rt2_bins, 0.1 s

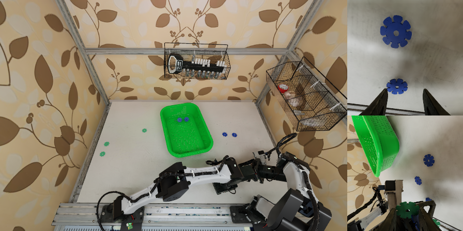R 177 -265 126, 37 72 -59, -34 -48 -81, 31. L 114 -177 26, 2 -5 -100, 27 -96 5, 50. Camera -114 63 882, 64 0 -77, 0 -100 0

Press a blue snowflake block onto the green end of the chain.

0 128 128 128 128 128 128 200 128 128 128 128 128 128 120
